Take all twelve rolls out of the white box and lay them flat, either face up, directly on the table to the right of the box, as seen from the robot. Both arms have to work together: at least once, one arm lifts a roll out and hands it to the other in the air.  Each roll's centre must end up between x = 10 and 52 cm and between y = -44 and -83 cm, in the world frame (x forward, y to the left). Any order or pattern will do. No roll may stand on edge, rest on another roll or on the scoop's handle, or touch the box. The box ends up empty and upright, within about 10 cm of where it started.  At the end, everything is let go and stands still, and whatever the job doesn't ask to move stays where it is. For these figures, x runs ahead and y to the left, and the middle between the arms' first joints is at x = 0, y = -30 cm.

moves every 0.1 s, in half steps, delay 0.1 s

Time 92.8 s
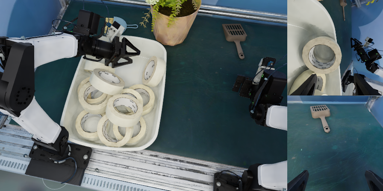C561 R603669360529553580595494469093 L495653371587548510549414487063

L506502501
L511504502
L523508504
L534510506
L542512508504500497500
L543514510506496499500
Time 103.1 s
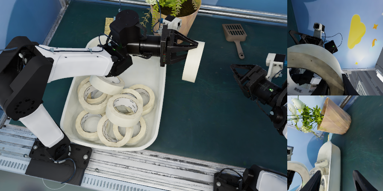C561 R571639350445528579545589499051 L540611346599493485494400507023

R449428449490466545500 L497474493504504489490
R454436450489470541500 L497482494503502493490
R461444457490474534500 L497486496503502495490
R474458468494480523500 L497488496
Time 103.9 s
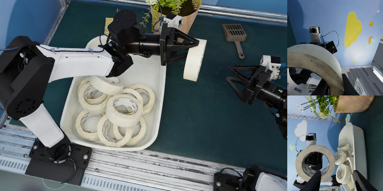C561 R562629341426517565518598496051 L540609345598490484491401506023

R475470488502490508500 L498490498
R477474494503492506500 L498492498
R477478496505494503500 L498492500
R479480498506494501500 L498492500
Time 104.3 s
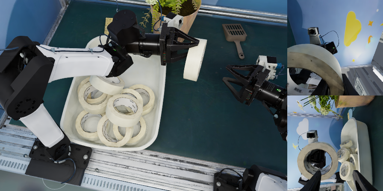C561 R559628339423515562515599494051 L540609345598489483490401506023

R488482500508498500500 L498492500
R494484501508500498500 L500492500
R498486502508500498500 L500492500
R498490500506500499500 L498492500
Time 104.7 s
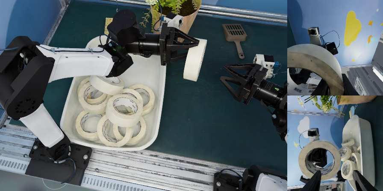C561 R557627339422514561514599495051 L540609344598489483490401506023

R498490500506500499500 L498494500
R498490500506500499500 L498494500
R498490500506500499500 L498492500
R496490501506500499500 L500494500
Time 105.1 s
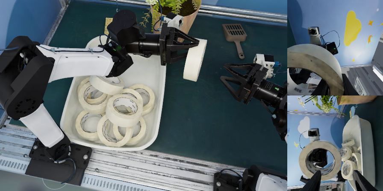C561 R557626339422514561514599495051 L540609344598489483490401506023

R498492500506500497500 L498494500
R498492498506500497500 L498492500
R498492498506500497500 L498494500
R498492498506500497500 L500492500
R498492498506500497500 L498494500
R498492498506500497500 L498494500
R498494500 L498494500
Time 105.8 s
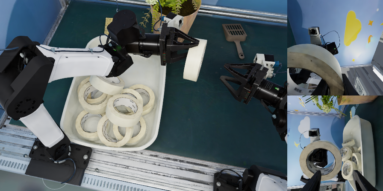C561 R557626339422514561514599496051 L540609344598489483490401506023

R498496500 L498494500
L498494500
L500494500
L500494500
L500494500
L500494500
L500494500
L500494500
L498494500
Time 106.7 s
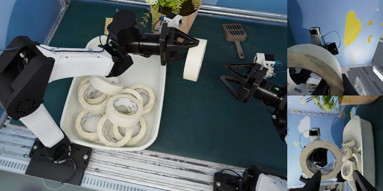C561 R557626339422514562515599497051 L540608344598489483490401505023

L498494500
R493502505 L500494500
R485506509 L500494500
R465512519503500504500 L500494500
R452522527501502506500 L498494500
R445526531498504509500 L498494500
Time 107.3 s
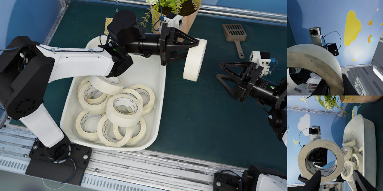C561 R551627341420513559515599499051 L540608344598489483490401505022

R453516529500508508500 L498494500
R463504529503510507500 L500494500
R484500523503512506500 L500494500
R488504521501510506500 L500494500
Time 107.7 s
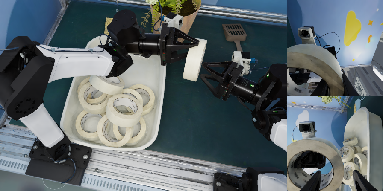C561 R542629343419511558513599500051 L540608344598489483490401505022

R489506516499510504500 L498494500
R482512514497506505500 L498494500
R486514513494506503500 L500494500
R488512512496506503500 L500494500
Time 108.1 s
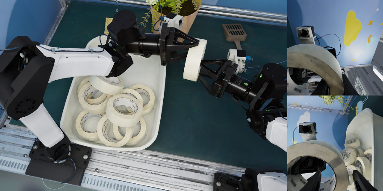C561 R539628345421510560513599501051 L540608344598489483490401505022

R492510512496504503500 L500494500
R490508510 L500494500
R490508512 L500494500
R492504510 L500494500
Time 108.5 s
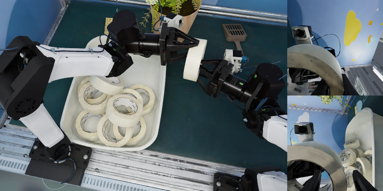C561 R537630346421510560513599500051 L540608344598489483490401505022

R498502509 L498494500
R502498508 L498494500
R502498508 L500494500
R501500506 L500496500
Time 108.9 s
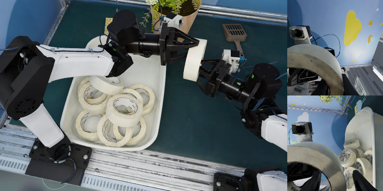C561 R536630346421511561513599500051 L540608344598489483490401505022

R501500506 L500494500
R501500506 L498494500
R501500506 L498496500
R501500506 L500494500
R501500504 L500496500
L500496500
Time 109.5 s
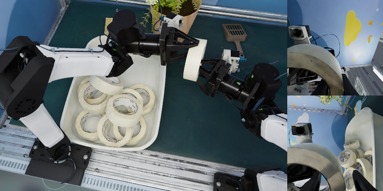C561 R536630347421510561512599499051 L540608344598489483490401505022

L500496500
L500494500
L500494500
L500496500
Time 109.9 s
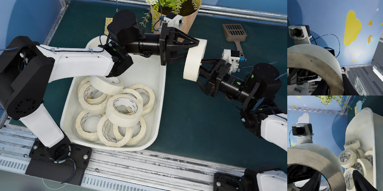C561 R536630347421510561512599499051 L540608344598489483490401505022

L498494500
L500496500
L500494500
L500496500
L498496500
L498496500
L500496500
L500494500
L500496500
L500496500
L498494500
R500500500500500500460 L498494500
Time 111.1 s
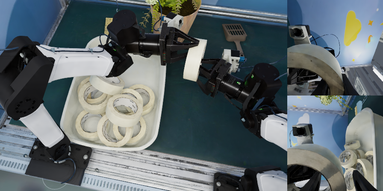C561 R536630347421510561512599499051 L540608344598489483490401505022

R500500500500502500460 L500496500
R500500500500500500467 L500494500
R500502500498502500478 L498496500
R500502500498502500478 L498494500
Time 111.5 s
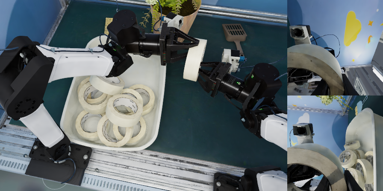C561 R536630347421510561512599500022 L540609344598489483490401506022

R500502500498502500478 L500494500
L500494498
L500494500
L500494500
L498494500
L500496500
L500494500
L500494500
L500494500
L500494500
L500494500
L500494500
L500496500
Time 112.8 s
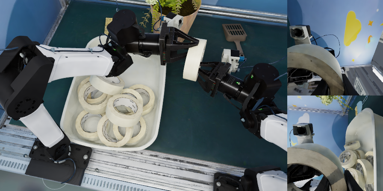C561 R536630347422510562512599500022 L539608344598489482490401506022

L500496500
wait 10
L500498500502498498521
L500496500502498498521
L500498500502498498518
R498494498 L500506498
R498494498 L500508498
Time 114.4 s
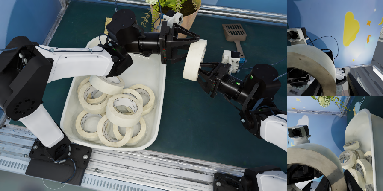C561 R537631347423511563511599497022 L540607345598488484488401503042

R498494498 L499508496494504503500
R498494498504496499490 L494508499494504503500
R497494496504496499490 L488508502494504503500
R498494500 L469510510494504503500
R498494502 L452512515494506503500
R509496525504502491490 L426514526494504503500
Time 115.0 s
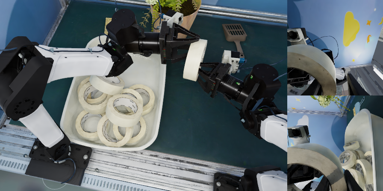C561 R537630347423511562511599497022 L538607345598488483488401502042

R522500549503510483490 L407518534494500503500
R536506571501516475490 L409514538496494503500
R546508581503520471490 L422516529495494505500
R544496579507516470490 L441536519488498512500
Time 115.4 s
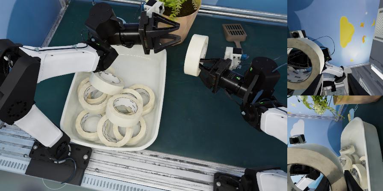C561 R541634355429520568520598491022 L524601353598484489483402494042

R548490578510514469490 L446550529485492517500
R551490576510514468490 L445552541484484521500
R552492571508512466490 L445552543484480521500
R556494569505512464490 L441554544484476523500
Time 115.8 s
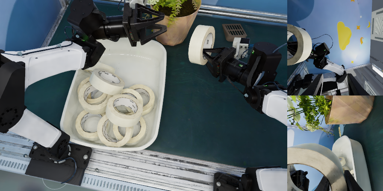C561 R550637367441531574533593487022 L515597358599485498485402487042

R558496568505510462490 L440560546482472524500
R557500562503508465490 L444568547478472525500
R562504559501506463490 L440572546478470525500
R566504557499506464490 L437578545476468525500
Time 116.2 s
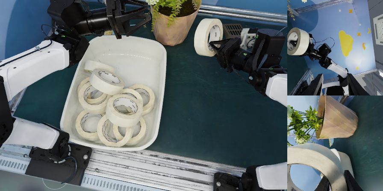C561 R558639375451542577545587482022 L506594362599488511491403479042

R563502553500504465490 L437578543476470525500
R566502548497502464490 L433580535476470525500
R568506546495500462490 L431584532476470525500
R565504541495500464490 L436582527476472523500
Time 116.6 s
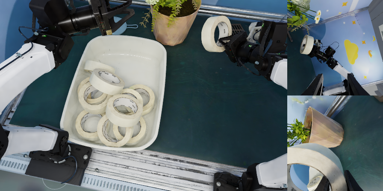C561 R571643384465555576560576473022 L493594367595495530503404474042

R568508536493498465490 L432584519476472525500
R573512531489496463490 L429590514474470525500
R567508530490496467490 L433592513472472524500
R572510525488494468490 L431594503472472524500
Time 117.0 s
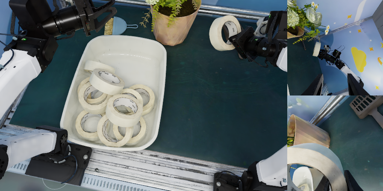C561 R583647388477566572571562466022 L481594368588501547516406471042

R573514519483492467490 L429600499470472524500
R567512518486492470490 L433600499468474522500
R571514511482490471490 L433604488468474522500
R574518504480488469490 L431610481466474525500
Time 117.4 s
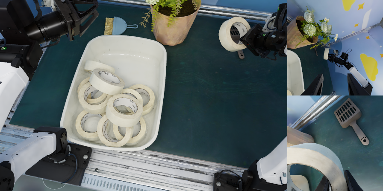C561 R595651390488575565579547461022 L470596367579509561531409473042

R566514504481488473490 L439606481467478521500
R569516497479488474490 L441608479466478523500
R571520490475486474490 L443612478464478523500
R562516492477486478490 L450608481463480519500
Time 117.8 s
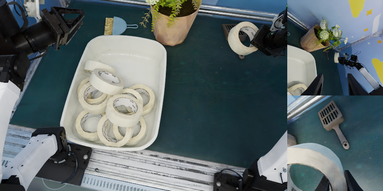C561 R606655390497584555586530458022 L459601362567518572547414478042

R568518483474484479490 L449600489461478522500
R568520475470482479490 L449594498462478524500
R557516479474482483490 L454584503465480519500
R559524470470482483490 L448578506466480523500
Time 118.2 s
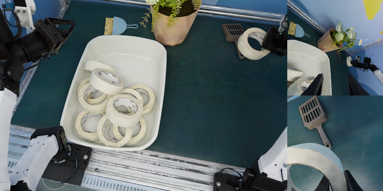C561 R619658387505590543590514459022 L451607361553530579561421489042

R558532464467480486490 L443578509464478525500
R546526473473482489490 L453570509465482519500
R538542472478484492490 L448574504464482523500
R528556474481484496490 L440578497461480528500
